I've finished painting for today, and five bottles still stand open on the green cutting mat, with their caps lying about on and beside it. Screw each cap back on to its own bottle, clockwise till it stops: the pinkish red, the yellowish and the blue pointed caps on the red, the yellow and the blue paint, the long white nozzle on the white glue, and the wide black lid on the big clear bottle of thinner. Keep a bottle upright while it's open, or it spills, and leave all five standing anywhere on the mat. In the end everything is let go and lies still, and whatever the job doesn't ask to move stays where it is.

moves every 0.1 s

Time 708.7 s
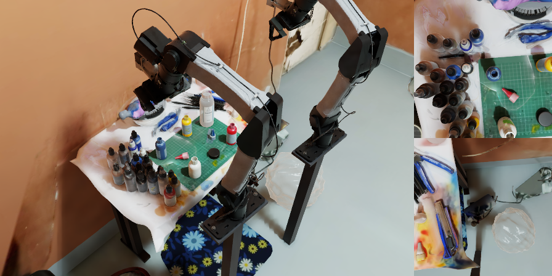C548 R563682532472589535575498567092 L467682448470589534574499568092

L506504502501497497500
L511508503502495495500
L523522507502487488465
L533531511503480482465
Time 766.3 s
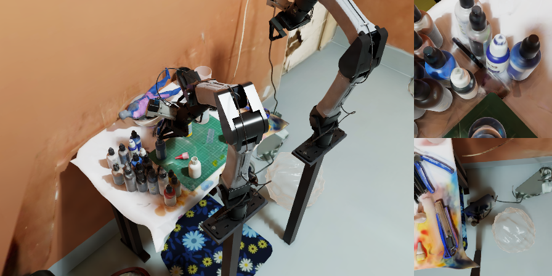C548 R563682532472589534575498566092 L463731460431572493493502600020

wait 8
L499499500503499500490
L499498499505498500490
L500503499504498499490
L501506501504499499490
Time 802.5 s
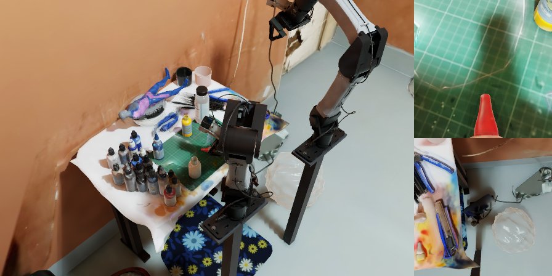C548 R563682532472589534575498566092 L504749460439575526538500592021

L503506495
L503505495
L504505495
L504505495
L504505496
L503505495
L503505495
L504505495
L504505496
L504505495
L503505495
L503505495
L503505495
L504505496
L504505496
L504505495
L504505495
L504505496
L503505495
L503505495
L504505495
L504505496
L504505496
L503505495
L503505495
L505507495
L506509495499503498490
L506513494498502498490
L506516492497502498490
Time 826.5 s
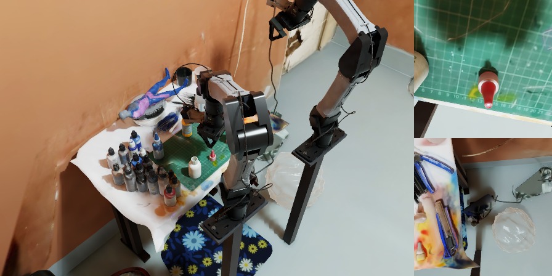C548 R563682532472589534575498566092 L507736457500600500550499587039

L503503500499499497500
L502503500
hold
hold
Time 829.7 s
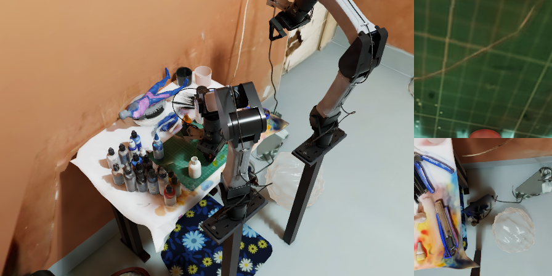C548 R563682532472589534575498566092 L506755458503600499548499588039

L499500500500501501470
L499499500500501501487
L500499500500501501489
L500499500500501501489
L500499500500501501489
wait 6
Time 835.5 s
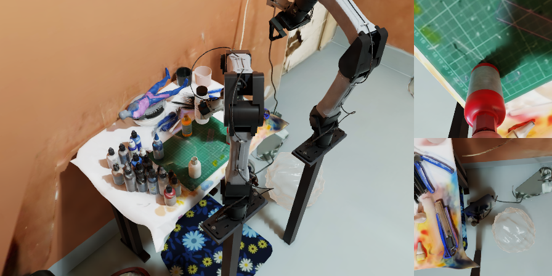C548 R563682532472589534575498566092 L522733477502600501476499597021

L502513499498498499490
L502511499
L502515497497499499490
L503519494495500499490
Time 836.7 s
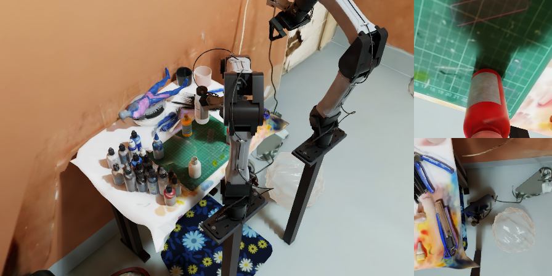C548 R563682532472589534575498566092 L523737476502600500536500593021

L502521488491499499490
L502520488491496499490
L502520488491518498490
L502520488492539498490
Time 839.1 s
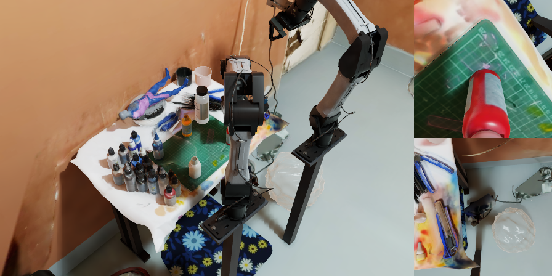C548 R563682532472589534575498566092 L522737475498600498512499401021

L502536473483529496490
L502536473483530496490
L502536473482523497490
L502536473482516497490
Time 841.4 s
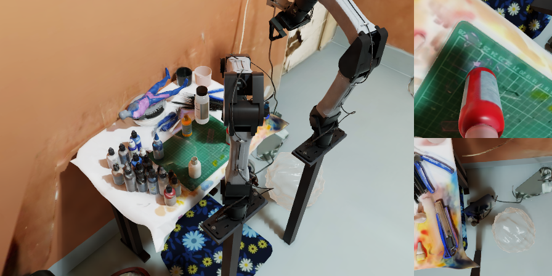C548 R563682532472589534575498566092 L522734474497600498487497401039

L501440512507500498500
L502440513507494498500
L504445515507488498500
L505463521505471498506
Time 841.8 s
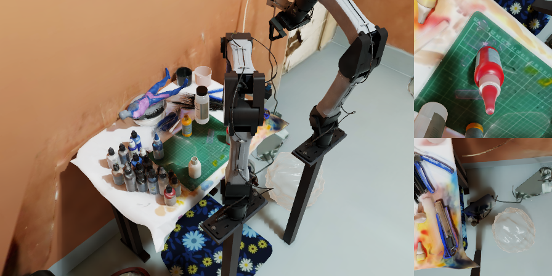C548 R563682532472589534575498566092 L522717477497600501493500400040

L506481527504457497506
L508498531501444496500
L509504530500436496500
L509504532501431496500
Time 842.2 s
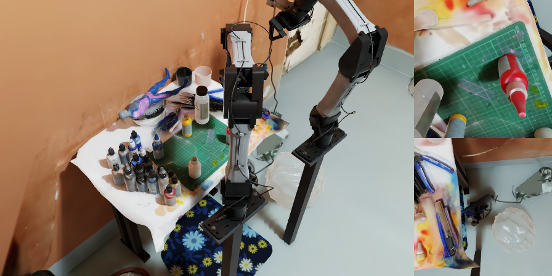C548 R563682532472589534575498566092 L522716484498600501536501407045

L510504532501428496500
L509504533501427496500
L509504533501427496500
L510504533501427496500
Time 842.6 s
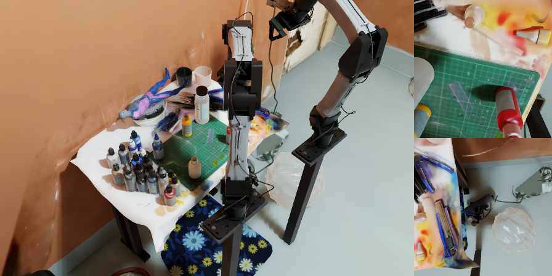C548 R563682532472589534575498566092 L524719495499600500591501459045

L511504533502426496500
L510505532501426496500
L510505531501426496500
L509507530501430496500
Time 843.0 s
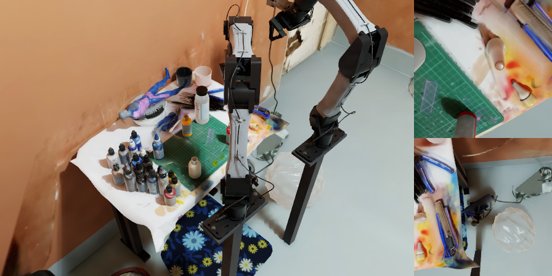C548 R563682532472589534575498566092 L526722505501600501596499528045

L510509529501433496500
L508519519499448497500
L507528509496461498500
L506524503497476499500
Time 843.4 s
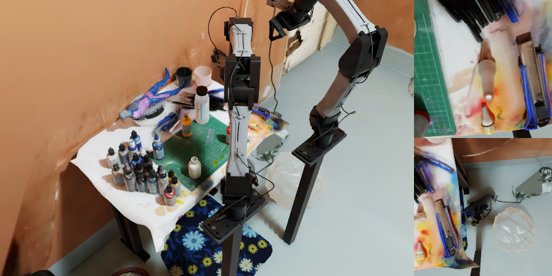C548 R563682532472589534575498566092 L526727511502600501572498570045

L505520500498486500500
L504514500498493500500
L502510500498496500500
L502507501
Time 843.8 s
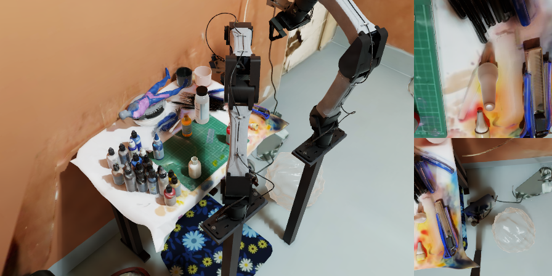C548 R563682532472589534575498566092 L527730510503600500566498575045

L503507500
L503507500
L503506501
L503505501
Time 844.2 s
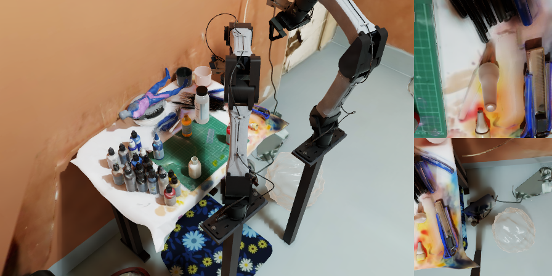C548 R563682532472589534575498566092 L527731510503600500566499576045

L503505501
L502505501
L502505501
L503505501
L503505501
L503505501
L503505501
L503505501
L503505501
L503505501
L503505501
L502505501
L502505501
L502503501
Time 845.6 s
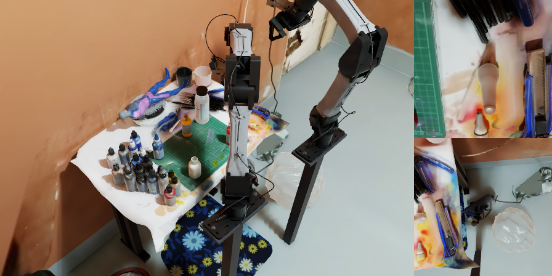C548 R563682532472589534575498566092 L527732510503600499565499576045

L501502501
hold
hold
hold
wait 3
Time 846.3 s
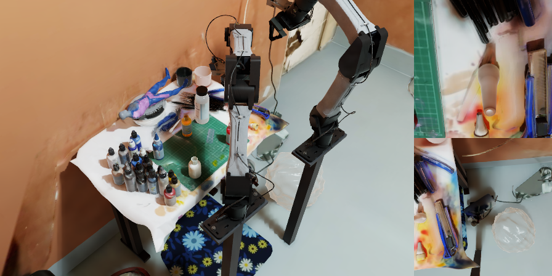C548 R563682532472589534575498566092 L527732510503600498565500576045

hold
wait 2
L501501501
L501504501502501500500
L502516500
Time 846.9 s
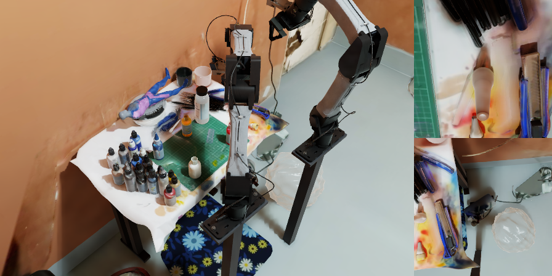C548 R563682532472589534575498566092 L527733512503600501565498576045

L502527496
L502534494498502500500
L501538493497502500500
L500537493497502500500
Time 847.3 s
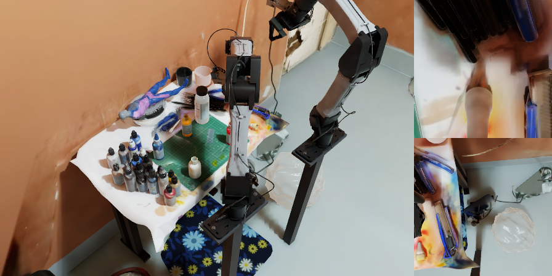C548 R563682532472589534575498566092 L528744512503600502565497576045

L500537493496502501500
L500529493496502501500
L500522493497502500500
L499513494
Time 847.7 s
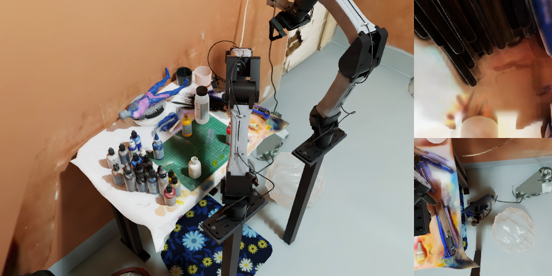C548 R563682532472589534575498566092 L528754512503600500566499575045

L499509495
L498506495498501500500
L496505495498500500500
L496504495
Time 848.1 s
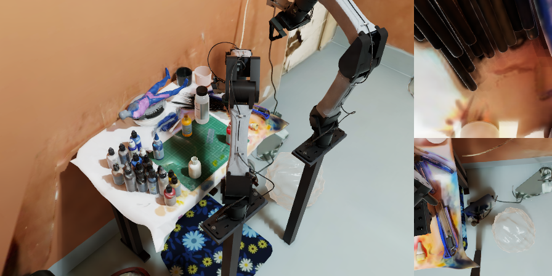C548 R563682532472589534575498566092 L528755512503600500566498575045

L497504495
L498504495
L498504495
L498504495
L498504495
L499502496
L499501498
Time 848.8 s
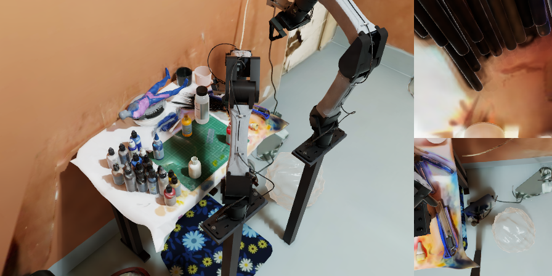C548 R563682532472589534575498566092 L528756511503600499566499576045

hold
hold
L499500499500500500469
L499500499500500500469
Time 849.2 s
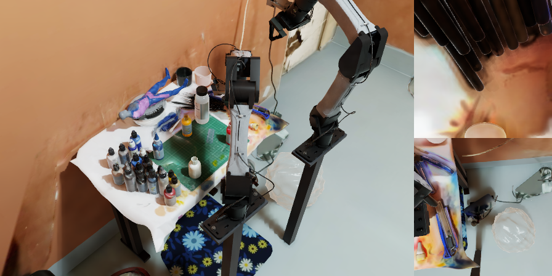C548 R563682532472589534575498566092 L528756510503600498566500575028

L499500500500500500486
L499499500500500500490
L499499501500500500490
L499499501501500500490
L500485506503500500490
L500471512506500500490
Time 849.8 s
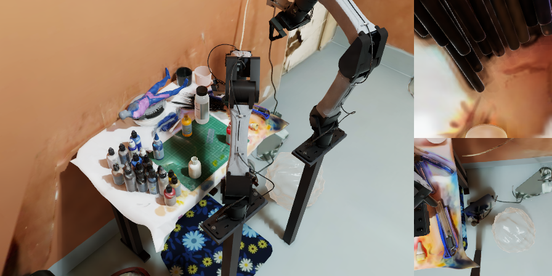C548 R563682532472589534575498566092 L528756510503600498566500575025

L500453512506500500490
L500437513507500500490
L500428512507500500490
L500424511508500500490
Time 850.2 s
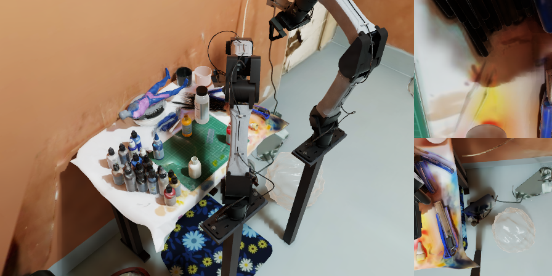C548 R563682532472589534575498566092 L528746510502600494566503575025

L495425505510495500490
L490429497511489500490
L480448473508476500490
L471462455506465500490
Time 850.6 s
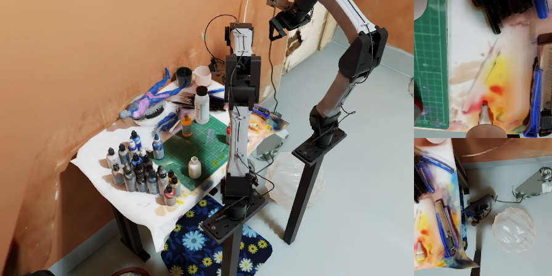C548 R563682532472589534575498566092 L526730505503600496557501582025

L464475439503455500490
L463483437503450500490
L464486437504448501490
L465486437504447501490
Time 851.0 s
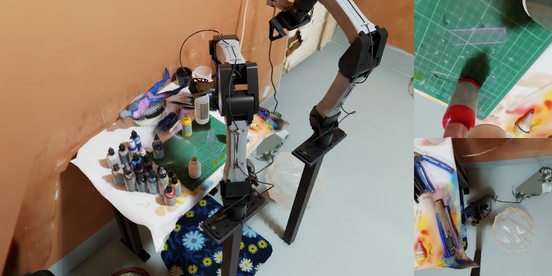C548 R563682532472589534575498566092 L514727483503600496512503599025

L465486438505446501490
L465488438505446502490
L466490438504447502490
L466491438504448502490
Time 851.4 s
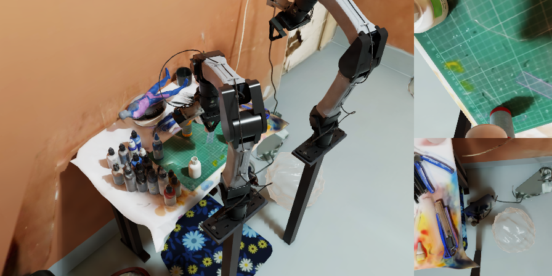C548 R563682532472589534575498566092 L503726464503600499465502594025

L468494441503451502490
L471497444502455501490
L481505459502467501490
L489512473502478501490
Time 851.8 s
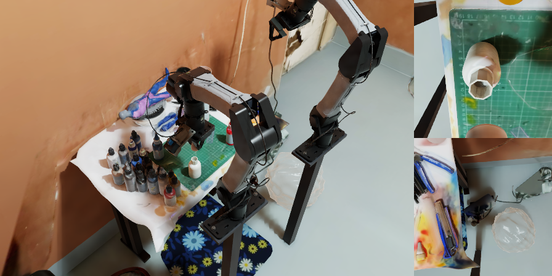C548 R563682532472589534575498566092 L492728444502600501424501565025

L496512486502488501490
L498508493502493502490
L499502498502497502490
L500499499501498501490
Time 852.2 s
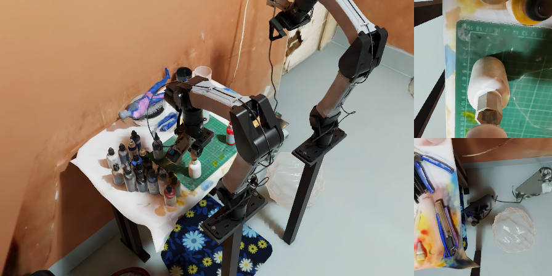C548 R563682532472589534575498566092 L492732442503600501420502560025

L500497499
L499496499
L499496499
L499496499
L499496499
L499496499
L499497500
L499497500
L499497500
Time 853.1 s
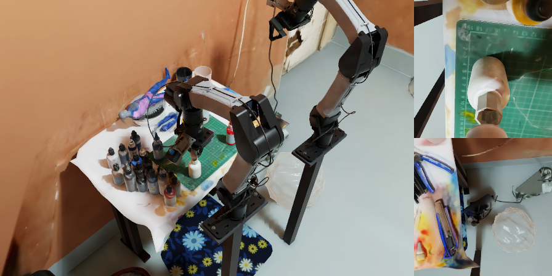C548 R563682532472589534575498566092 L492732442503600501420502560025

L499497500
L499497500
L499497500
L499497500
L499497500
L499497500
L499498500
